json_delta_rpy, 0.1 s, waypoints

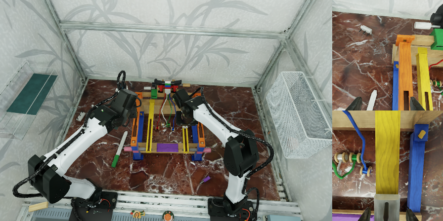R 358 -92 135, 30 3 -95, 6 -100 -1, 39. L 351 181 251, 74 8 -67, 12 -99 1, 54. Camera -155 -23 967, 57 3 -82, 6 -100 0

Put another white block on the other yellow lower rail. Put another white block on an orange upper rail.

{"right": {"position": {"x": -14.4, "y": 1.7, "z": 29.0}, "rotation": {"roll": 0.3, "pitch": 1.7, "yaw": 0.9}, "grip": 0.43}, "left": {"position": {"x": 5.4, "y": 66.3, "z": -21.6}, "rotation": {"roll": 0.9, "pitch": 0.0, "yaw": 1.1}}}
